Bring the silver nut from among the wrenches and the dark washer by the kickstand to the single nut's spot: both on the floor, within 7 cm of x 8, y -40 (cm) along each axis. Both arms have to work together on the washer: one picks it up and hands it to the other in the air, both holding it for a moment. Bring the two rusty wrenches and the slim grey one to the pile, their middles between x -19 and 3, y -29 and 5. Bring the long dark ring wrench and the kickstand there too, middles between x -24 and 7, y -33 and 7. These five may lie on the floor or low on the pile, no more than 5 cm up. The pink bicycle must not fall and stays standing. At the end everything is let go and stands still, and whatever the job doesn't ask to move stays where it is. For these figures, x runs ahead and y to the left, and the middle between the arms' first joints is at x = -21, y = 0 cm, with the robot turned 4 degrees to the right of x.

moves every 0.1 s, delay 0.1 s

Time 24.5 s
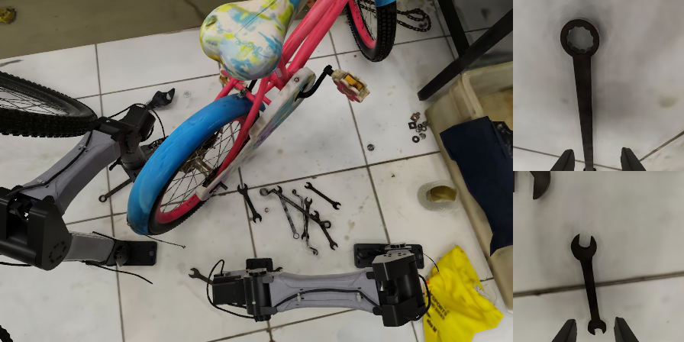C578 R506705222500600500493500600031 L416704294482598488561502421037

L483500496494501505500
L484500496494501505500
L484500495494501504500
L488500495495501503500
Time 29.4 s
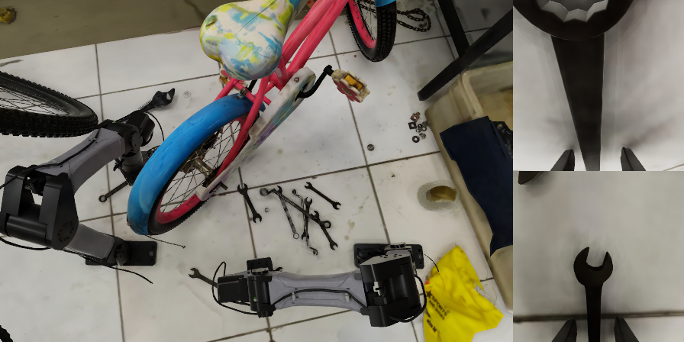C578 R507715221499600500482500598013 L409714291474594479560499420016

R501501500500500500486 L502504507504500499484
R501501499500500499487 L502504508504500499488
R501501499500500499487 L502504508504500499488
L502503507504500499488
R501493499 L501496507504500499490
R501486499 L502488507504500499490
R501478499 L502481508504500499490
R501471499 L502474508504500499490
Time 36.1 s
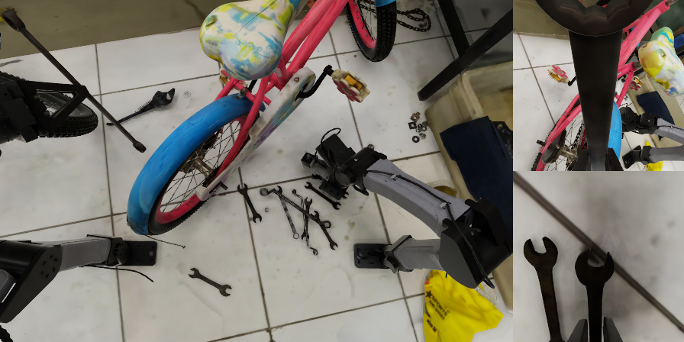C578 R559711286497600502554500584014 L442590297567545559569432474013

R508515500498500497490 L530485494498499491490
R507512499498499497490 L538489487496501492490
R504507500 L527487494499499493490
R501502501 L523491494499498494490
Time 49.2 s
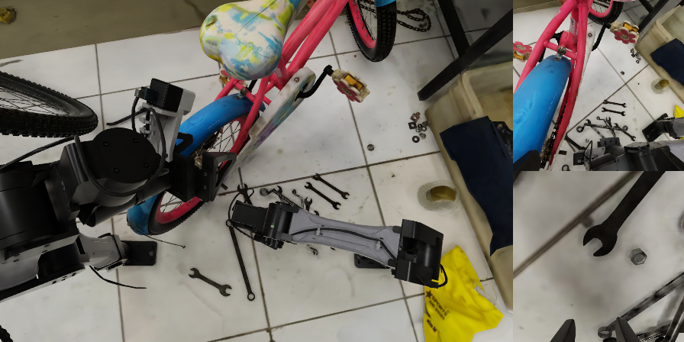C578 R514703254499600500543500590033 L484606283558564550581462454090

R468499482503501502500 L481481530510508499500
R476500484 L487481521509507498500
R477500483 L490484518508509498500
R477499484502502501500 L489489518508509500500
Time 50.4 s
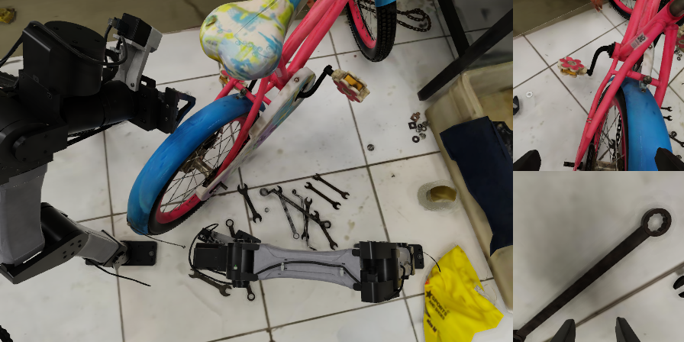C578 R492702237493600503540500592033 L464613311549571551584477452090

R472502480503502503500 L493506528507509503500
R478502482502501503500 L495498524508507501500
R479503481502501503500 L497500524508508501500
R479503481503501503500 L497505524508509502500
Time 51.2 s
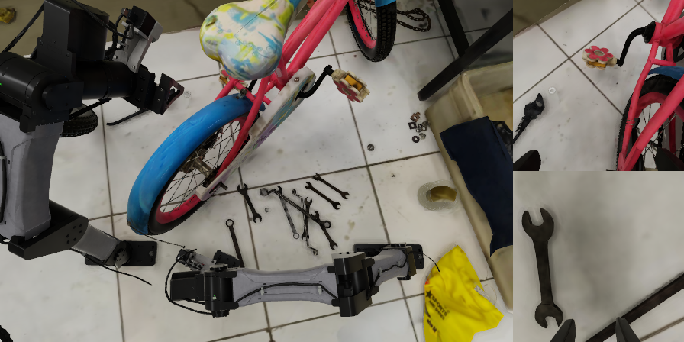C578 R479702226488599505539500592033 L455628324541580545584487447090

R478505482503502504500 L495514529507509504500
R481505485503501503500 L498510524507507502500
R485506485502501503500 L498512523506508503500
R488506487502501502500 L497512524507508503500
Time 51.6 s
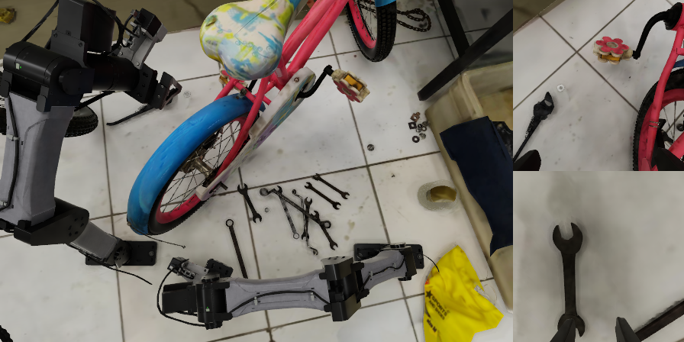C578 R473703220485599506538500592033 L451637330536584541583491444090

R485505487502501503500 L494517528507508504500
R487505489502501503500 L496513523506507503500
R492505493502501502500 L496514524506507503500
R496505496 L495516525507508504500
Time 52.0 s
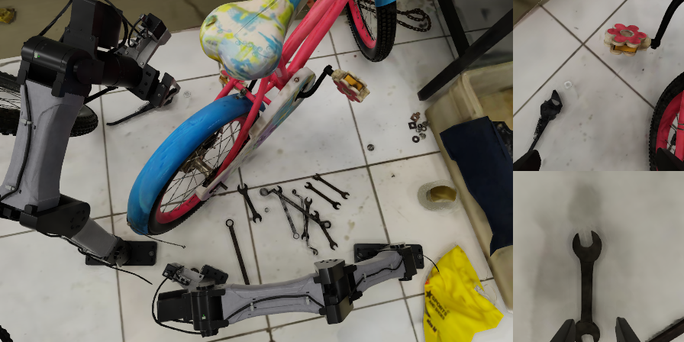C578 R470703218483598507538500592033 L448645335533587538581495441090

R495504498 L492523527506508506500
R495504498 L494516523506507504500
R495504498 L494517524506506505500
R495503498 L492519524507506506500
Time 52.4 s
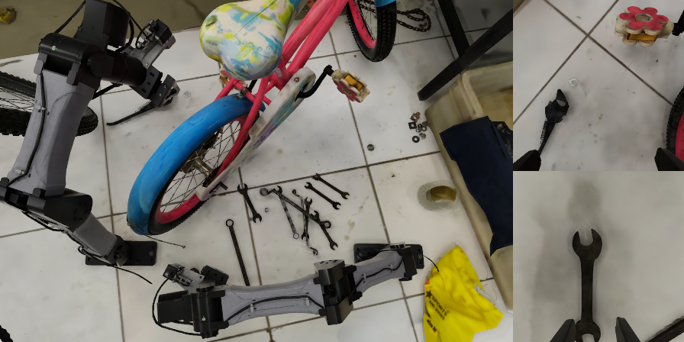C578 R470704218483598507539500592033 L446654340530589534578497438090

R495502498 L488525527506507508500
R496500499 L491519523506506506500
R497499500 L490520524506505506500
R497499500 L489521524507506507500
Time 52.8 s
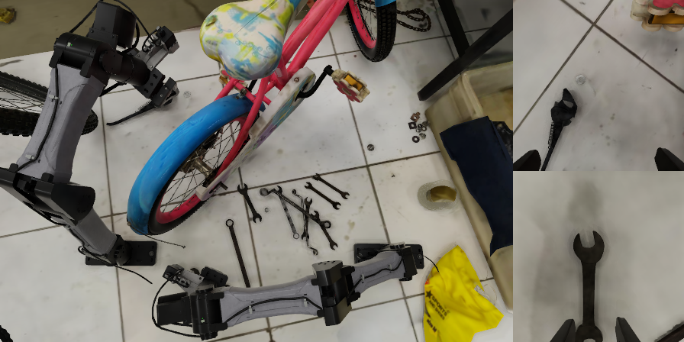C578 R470705217483598509539499592033 L443664344525592530575501434090

R498499500 L487526526506506508500
L490520523506505506500
L489523523506505507500
L488523523506506507500
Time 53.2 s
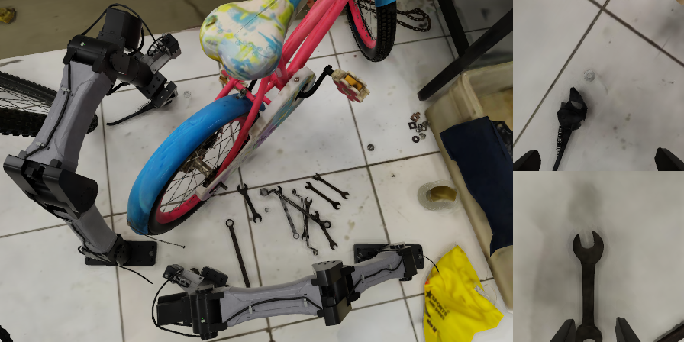C578 R470705217483598509539498592033 L439674348520594528572505431090

L486528525506507508500
L489522522506505506500
L488524521505505507500
L489520521506505506500
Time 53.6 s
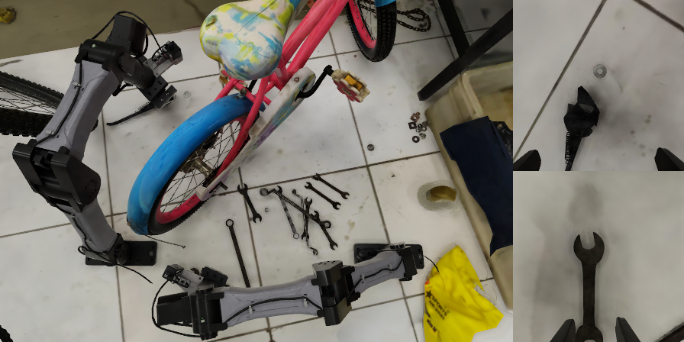C578 R470705217483598509539499592033 L435684351515595526569509429090

L489520522506506506500
L488521520505505506500
L492512517505504505500
L493508515506504504500
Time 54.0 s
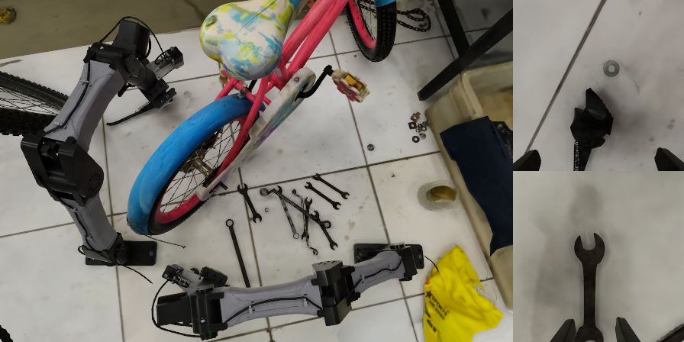C578 R469705217482598509539499592033 L432692354511596525566512426090

L495506514506503503500
L495506514505503503500
L494506513505503503500
L495506513504503503500
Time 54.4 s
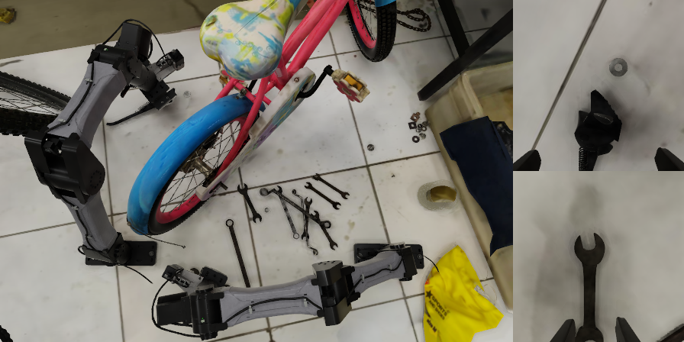C578 R469705217482598509539499592033 L431695356509596525565514425090

L495504513505503503500
L495504512505502502500
L495504513505502502500
L496502511505502502500
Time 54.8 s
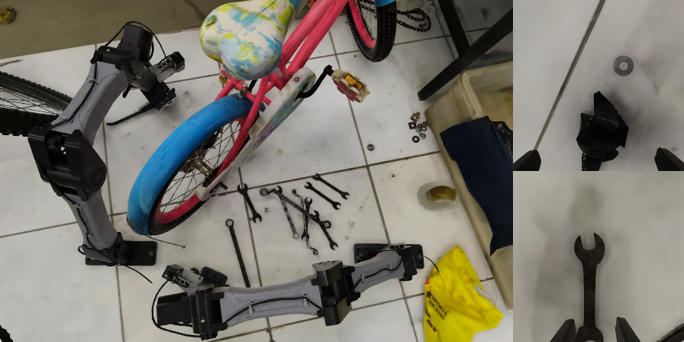C578 R469705217482598509539499592033 L430698357507597525563515424090

L497500510504502502500
L499498509504502501500
L499497509504502501500
L499496509505502501500
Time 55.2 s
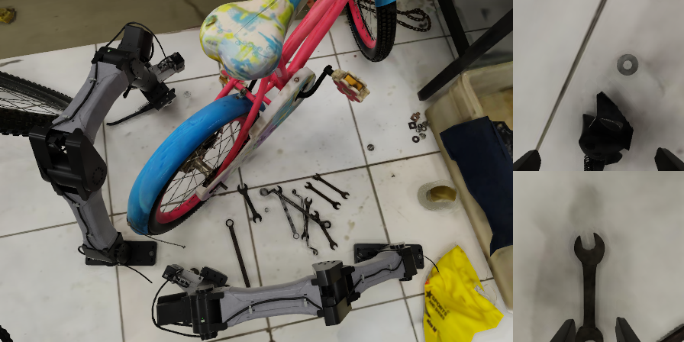C578 R470705217483598509539499592033 L429699357506597525563516424090

L499496509505501501500
L499496508504501500500
L500497505
L500497503
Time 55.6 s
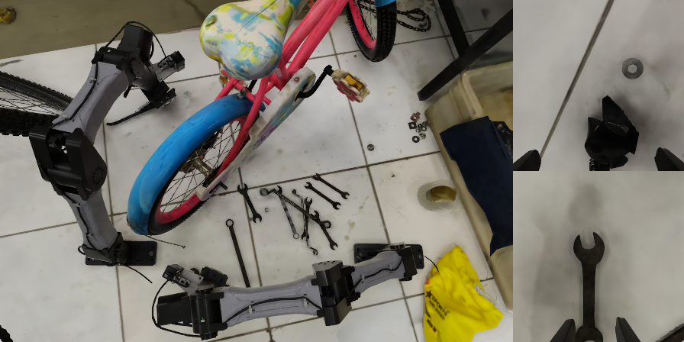C578 R470705217483598509539499592033 L429698359506596528562518424090

L500498502
hold
hold
hold
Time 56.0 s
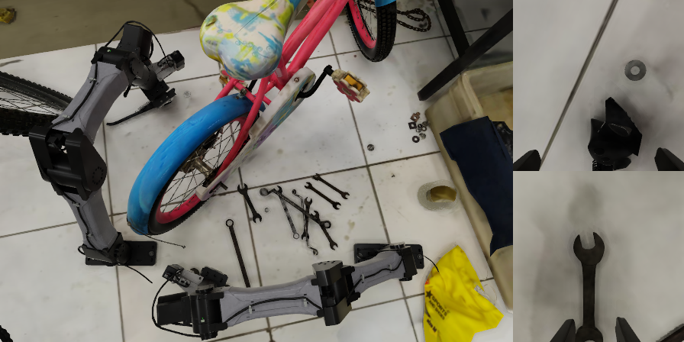C578 R470705217483598509539499592033 L429698359506596529562519424090

hold
R500507497 L495505494
R500515493 L490511489500498500500
R499519493 L488516487
R496516492 L491508493503498499500
R494509492500501503500 L497493503507499499500
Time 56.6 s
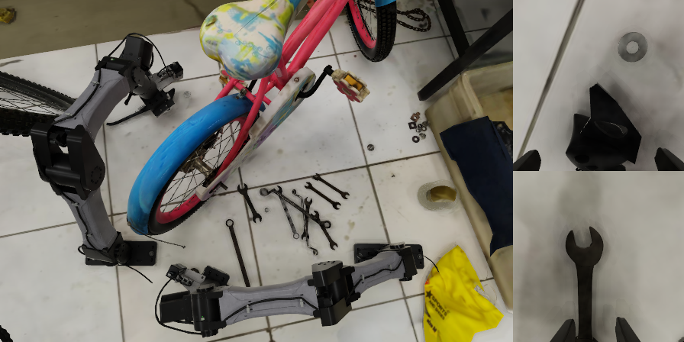C578 R471711217485598509539497592033 L425709354504598522563514424090

R495506494500501503500 L501488507508500499500
R496505496 L502488507508500499500
R498506497 L502490505507500499500
R497503497 L502490503505500499500
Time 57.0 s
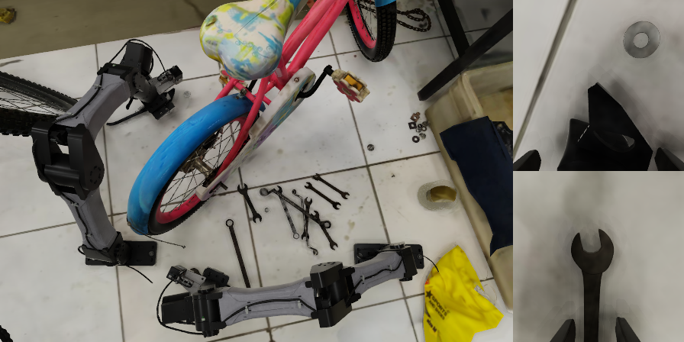C578 R470713216484598509539498592033 L425712355505597524563516424090

R497501497 L502489504505500499500
R498502497 L502491504505500499500
R499503498 L502494502504500499500
R499502498 L502495501503500499500
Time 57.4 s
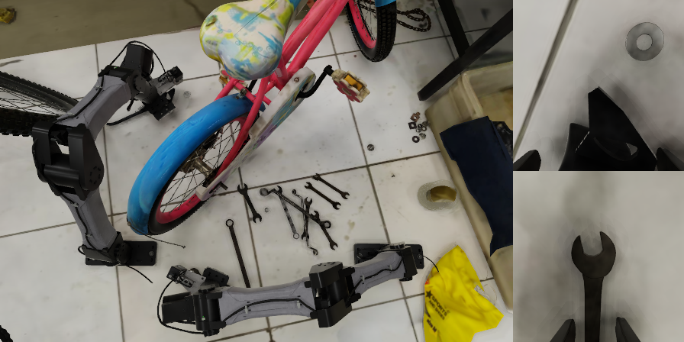C578 R470714216484598509539498592033 L425712355505596526563517425090

R498502498 L502497501
R498502498 L502499501
R499502498 L501499500
R499502498
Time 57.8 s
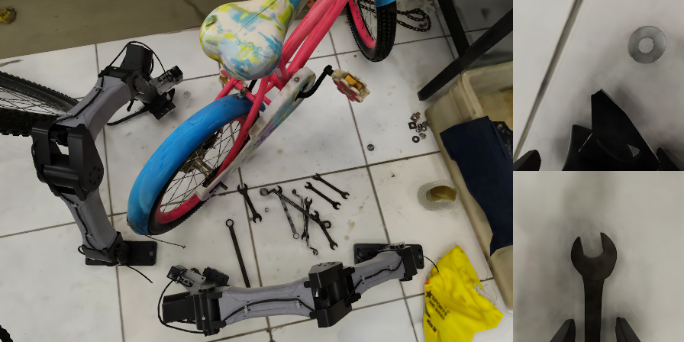C578 R470714216483598509539499592033 L425712356505596528564518425090

R499501498 L501499499
R499501498 L501499498
R499501498 L501499498
R499501498 L501499498
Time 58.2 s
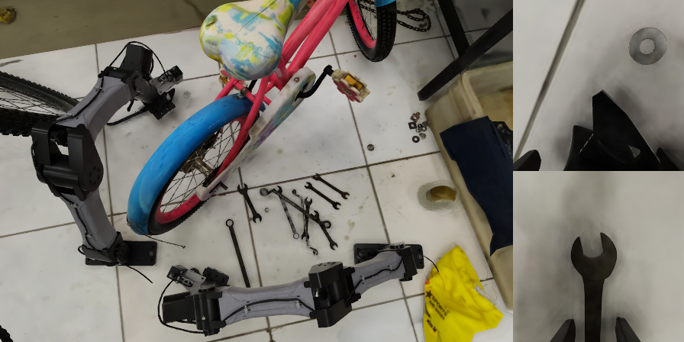C578 R470714216483598509539499592033 L425712356505596528564519425090

hold
hold
hold
hold
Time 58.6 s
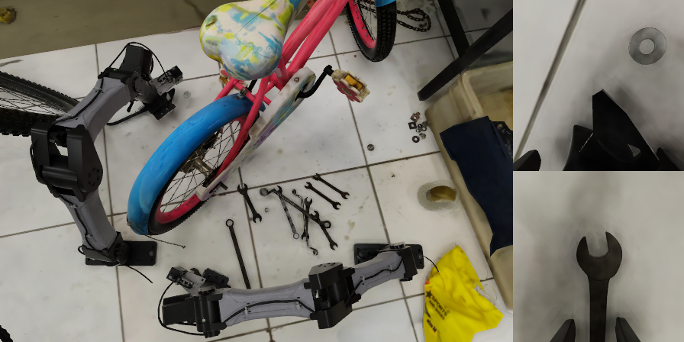C578 R469714215482598509540499592033 L425712356505596529564519425090

hold
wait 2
R501501500500500500467 L500499499500500500460
R501501500500500500467 L500499499500500500460
R501501500500500499483 L501498500500500500460
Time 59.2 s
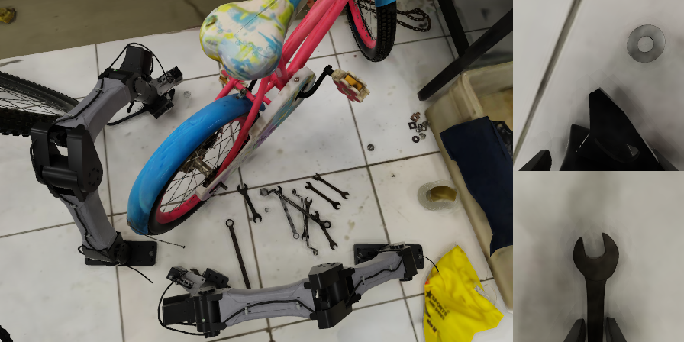C578 R469714215482598509540498592018 L425713355505596528564519425063

R501501500500500499483 L501495503501500500460
R501501500500500500483 L501495503501500500460
L500495503501500500460
R501494500 L500488503
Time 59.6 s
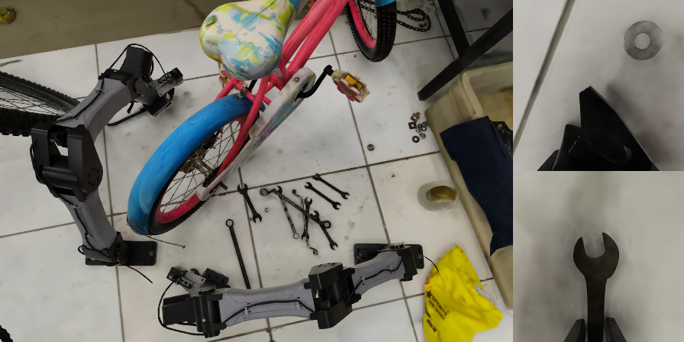C578 R469714215482598509540498592018 L425713355506596528564518425052

R501486500 L500480503
R501479500 L501473503
R499471500 L501467505
R498473500 L501469508504500500490
R499481500 L501473508505500500490
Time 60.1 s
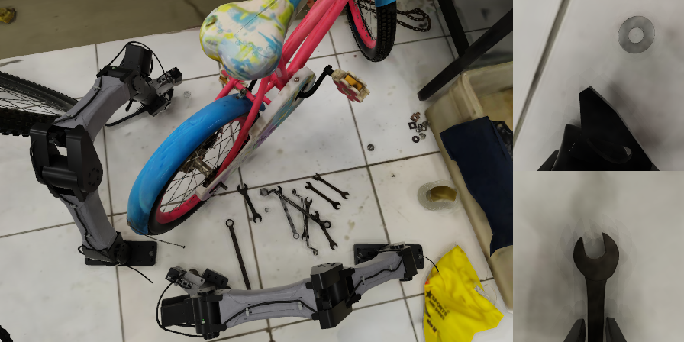C578 R468709215480598509540499592018 L425710354505597525563516424052

R503492501 L501478507505500500490
R503493501 L501479507505500500490
R501493500 L500478508506500500490
R500493500 L500478508506500500490
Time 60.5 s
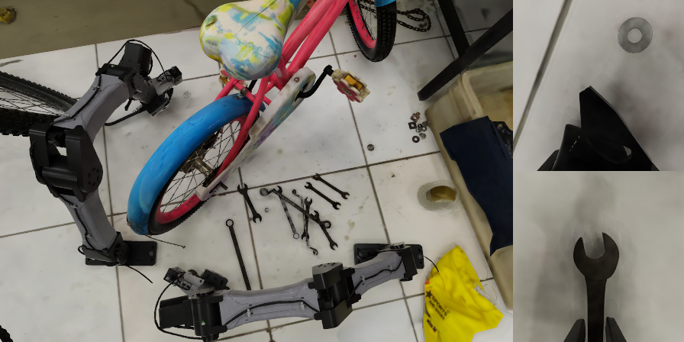C578 R469709215482598509540499592018 L425710354505597524563516424052

R499494500 L500479509506500499490
R499495500 L501484508505500500490
R499498500 L500492505
hold
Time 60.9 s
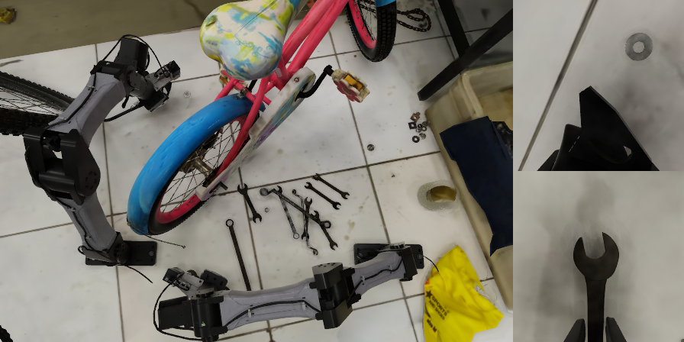C578 R469707215482598509540499592018 L425704356505596529564519425052

L499504500
R500502500 L500504500
R500503500 L500503500
R500503500 L500503500
R500503500 L500503500
R500503500 L500503500
R500503500 L500503500
R500503500 L500503500
R500502500 L500503500
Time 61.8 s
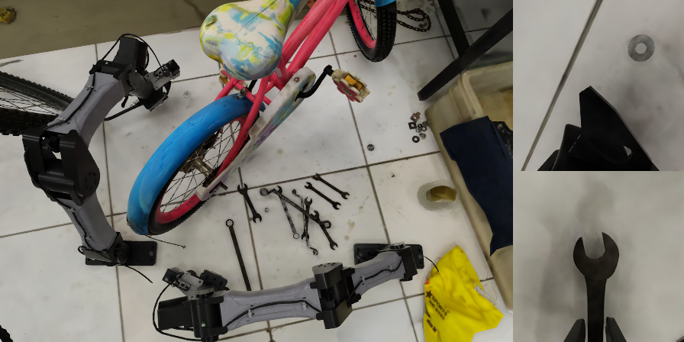C578 R469707215481598509540499592018 L425704356505595529564520425052

L500503500
L500503500
L500503500
L500503500
R507497508499500499490 L510492499501503499490
R513495516499500498490 L520480498504507498490
R521493523499500497490 L526468497506509498490
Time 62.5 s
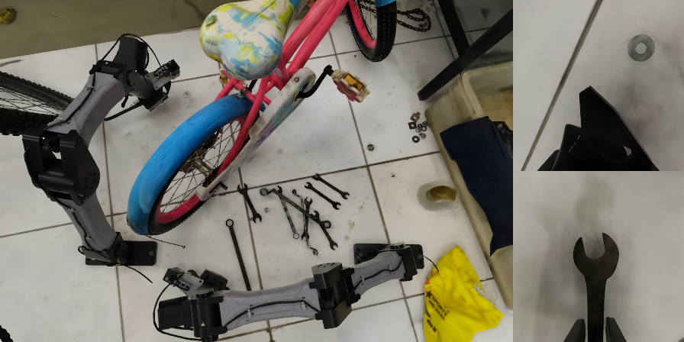C578 R470709215484598510540498592018 L425704356505595529564520425052

R521480527498500500490 L532456495508512498490
R515466529497500504490 L534446494510513498490
R516465528496500505490 L530441491510513498490
R518469526496499505490 L527441490510512498490
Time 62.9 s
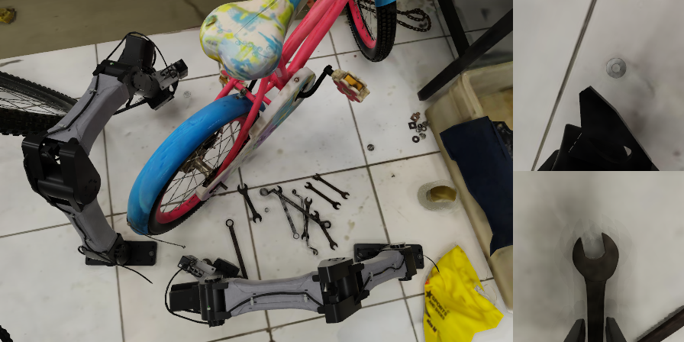C578 R480710225492599511542493591018 L434694355509593535555525421052

R522474524496498504490 L525442488509512498490
R514477515496498504490 L519456490507510498490
R514478515495498505490 L518456488507510498490
R517479516495498505490 L518454486507511498490
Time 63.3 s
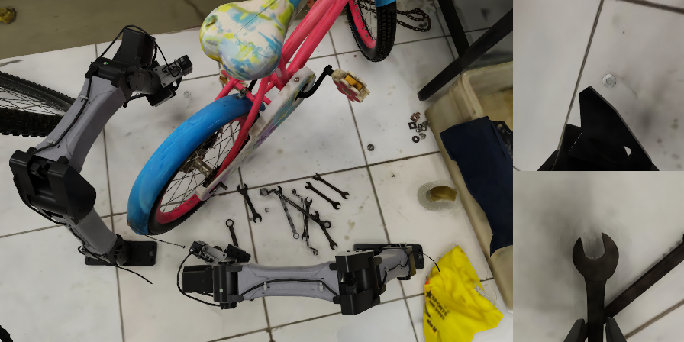C578 R486707232493599511543493590018 L438682353512590541549531418052

R525480520495498504490 L521448484508512498490
R516478515495498505490 L520453487508511497490
R514478515495498506490 L519450486509511497490
R518480515495498506490 L518450483508511497490
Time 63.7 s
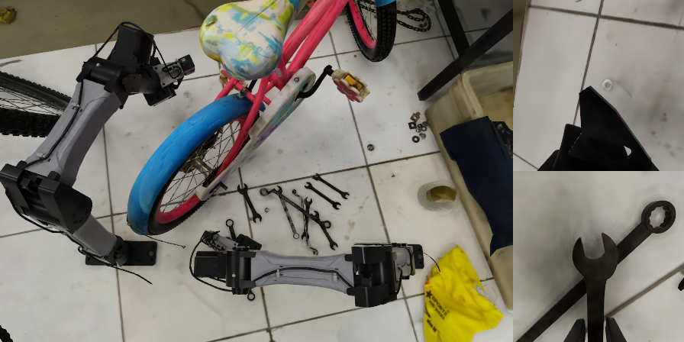C578 R494706238495599511543493590018 L442673350515588545542535417052

R526483519495498504490 L520447481509513497490
R519482515496498505490 L518455484508511497490
R517482514496498506490 L518452482508511496490
R519484514496498506490 L519451481509512496490
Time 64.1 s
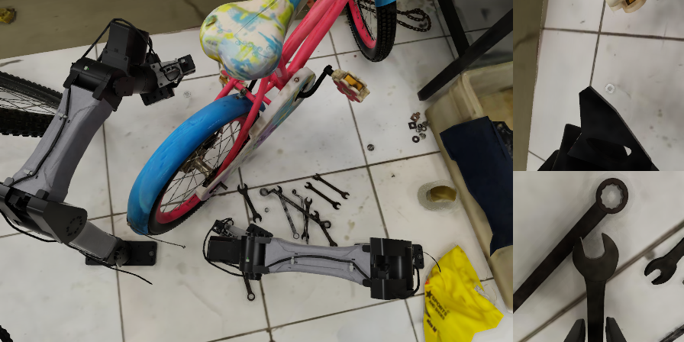C578 R501704244496599510544493590018 L445663346518585549536541416052

R526485517496498505490 L520447478509513497490
R519485514496498505490 L518455481508511496490
R518485515496498506490 L518452480509512496490
R520486515496497506490 L517452479510512496490
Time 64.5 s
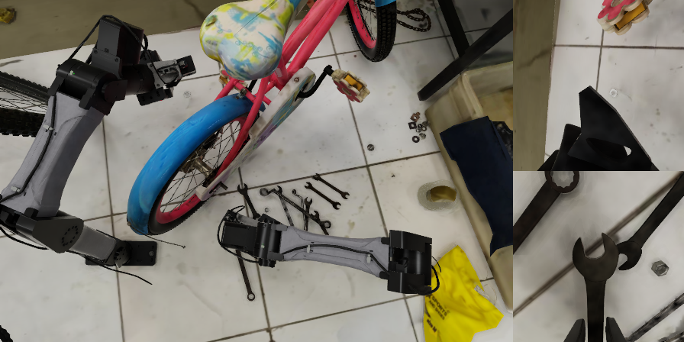C578 R508703250496600509545494589018 L448652342522582553529546416052

R527487518496498505490 L519448477510513497490
R520486513497498506490 L518455480509511496490
R518486513497498507490 L518453479510512496490
R519488514497497507490 L517454477510512496490
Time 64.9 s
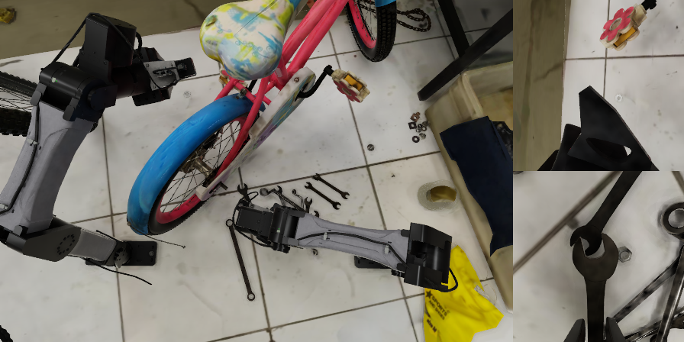C578 R516702256496600508546494589018 L451641338526578557523552418052

R525489519497498506490 L519449475511513496490
R519489515497499506490 L517455479510512496490
R518490514498498506490 L517454477511512496490
R520491514498497506490 L517454476511512496490
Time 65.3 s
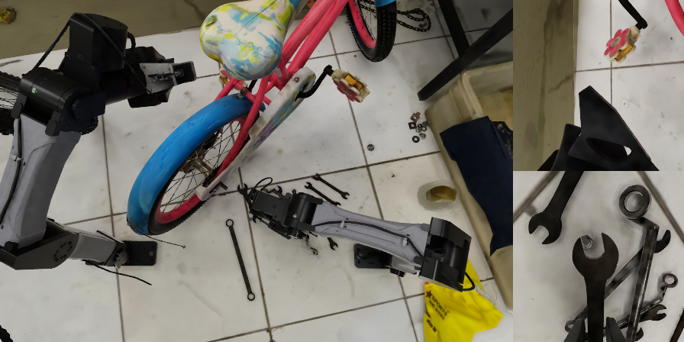C578 R523701263495600508548495588018 L454630333532573560516559421052

R526492517498498506490 L520450473512514496490
R520491514498498507490 L517457477511512496490
R518492512498498507490 L518457475511512496490
R519494512498497507490 L520458473511513496490
